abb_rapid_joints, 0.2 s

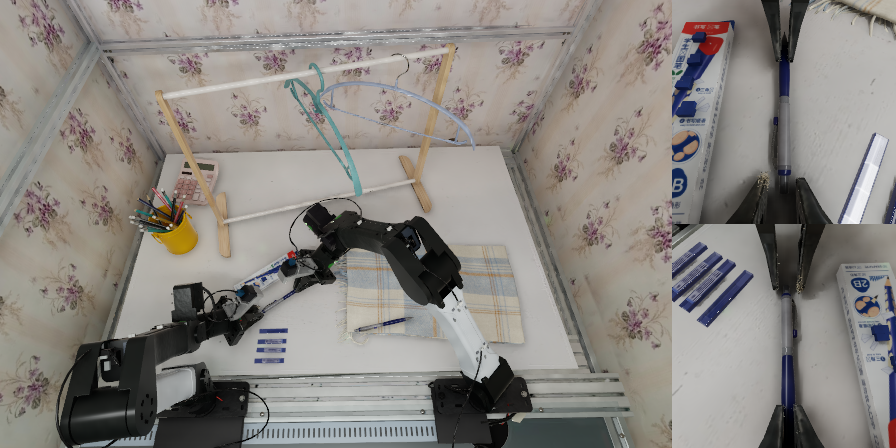R joints 42 136 96 -39 -48 -76, 262 106 19, -41 62 -67, 84 55 0, 8. L joints 6 71 6 4 44 50, 197 208 15, 43 -65 -63, -83 -56 1, 21. Camera -129 -7 923, 54 1 -84, -1 -100 -2
T_ROB_R: MoveAbsJ [42.4,136.3,96.2,-39.5,-47.8,-75.7], vmax, fine, tool0;
T_ROB_R: g_MoveTo 8.2;
T_ROB_L: MoveAbsJ [6.4,71.1,6.0,3.7,44.5,50.4], vmax, fine, tool0;
T_ROB_L: g_MoveTo 20.9;

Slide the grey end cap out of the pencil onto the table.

T_ROB_R: MoveAbsJ [42.4,136.5,95.7,-39.6,-46.7,-75.3], vmax, fine, tool0;
T_ROB_R: g_MoveTo 0.0;
T_ROB_L: MoveAbsJ [5.7,70.7,5.6,4.1,44.2,49.8], vmax, fine, tool0;
T_ROB_L: g_MoveTo 21.8;
